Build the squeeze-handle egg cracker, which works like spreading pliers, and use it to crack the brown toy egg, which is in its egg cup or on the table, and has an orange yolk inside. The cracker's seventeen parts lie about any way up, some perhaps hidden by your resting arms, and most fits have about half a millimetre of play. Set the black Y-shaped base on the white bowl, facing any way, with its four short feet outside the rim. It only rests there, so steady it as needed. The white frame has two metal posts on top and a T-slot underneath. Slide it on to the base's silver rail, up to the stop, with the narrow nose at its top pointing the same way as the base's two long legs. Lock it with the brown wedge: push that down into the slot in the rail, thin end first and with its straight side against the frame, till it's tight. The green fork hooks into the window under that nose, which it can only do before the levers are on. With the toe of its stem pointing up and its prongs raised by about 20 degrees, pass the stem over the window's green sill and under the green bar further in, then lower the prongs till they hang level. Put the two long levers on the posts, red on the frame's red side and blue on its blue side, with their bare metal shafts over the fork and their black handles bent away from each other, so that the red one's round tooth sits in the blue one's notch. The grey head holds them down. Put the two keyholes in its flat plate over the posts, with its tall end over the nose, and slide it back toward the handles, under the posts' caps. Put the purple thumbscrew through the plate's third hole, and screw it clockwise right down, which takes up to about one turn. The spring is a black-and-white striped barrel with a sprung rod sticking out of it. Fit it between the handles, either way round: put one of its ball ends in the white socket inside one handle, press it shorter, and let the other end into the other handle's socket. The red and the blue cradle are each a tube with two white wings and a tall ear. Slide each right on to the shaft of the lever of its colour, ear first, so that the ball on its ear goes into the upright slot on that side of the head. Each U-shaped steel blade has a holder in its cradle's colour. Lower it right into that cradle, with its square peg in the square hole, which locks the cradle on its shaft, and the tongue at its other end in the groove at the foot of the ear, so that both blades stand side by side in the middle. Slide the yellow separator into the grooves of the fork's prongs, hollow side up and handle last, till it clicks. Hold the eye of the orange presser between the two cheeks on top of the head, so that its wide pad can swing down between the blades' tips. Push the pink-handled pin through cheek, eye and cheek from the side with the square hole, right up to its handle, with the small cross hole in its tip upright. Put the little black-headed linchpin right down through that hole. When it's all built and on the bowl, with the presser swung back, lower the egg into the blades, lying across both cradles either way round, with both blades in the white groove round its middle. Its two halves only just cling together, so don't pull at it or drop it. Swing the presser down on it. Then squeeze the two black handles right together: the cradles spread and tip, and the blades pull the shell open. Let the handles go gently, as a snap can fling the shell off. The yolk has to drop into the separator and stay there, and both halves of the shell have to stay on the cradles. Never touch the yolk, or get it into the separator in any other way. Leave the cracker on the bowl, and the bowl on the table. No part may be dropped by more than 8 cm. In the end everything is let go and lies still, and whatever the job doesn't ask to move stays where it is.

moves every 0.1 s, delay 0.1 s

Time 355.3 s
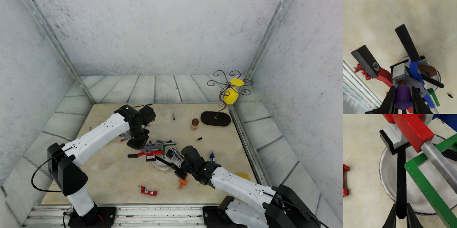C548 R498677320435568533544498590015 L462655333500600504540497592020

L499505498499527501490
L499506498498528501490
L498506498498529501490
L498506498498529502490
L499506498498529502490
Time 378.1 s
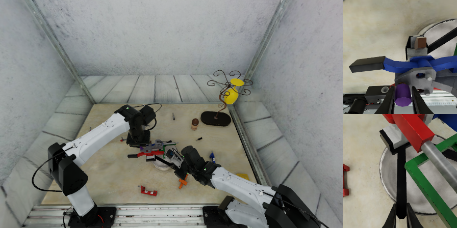C548 R498677320435568534544498590015 L459655334502600502600498496021

L496505497497516503490
L496505497497515503490
L497505497497516503490
L496505497497516503490
L496505497497516503490
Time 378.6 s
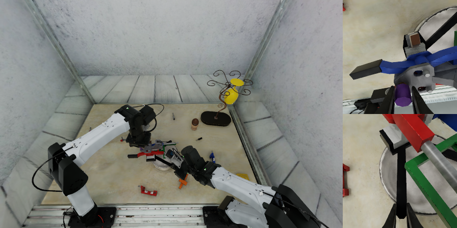C548 R498677320435568534544498590015 L459655334503600502597498477021

L496505497497516503490
L497505497497516503490
L496505497497515503490
L496505497497515503490
L496505497497516503490
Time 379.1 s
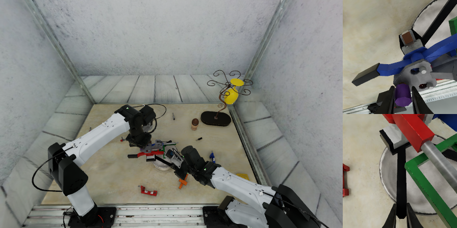C548 R498677320435568534544498590015 L459655335503600501591498459021

L496506497498516503490
L496506497498516503490
L496505497498516503490
L496505497498516503490
L496505497498515503490
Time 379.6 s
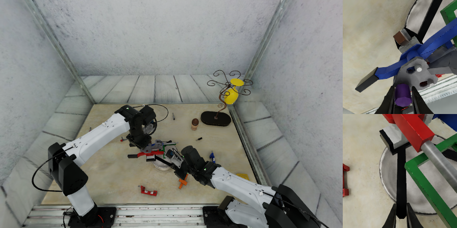C548 R498677320435568534544498590015 L459655335503600500582498442021

L496505497498515503490
L495505497498515503490
L495505497498516503490
L495505497498516503490
L495505497498516504490
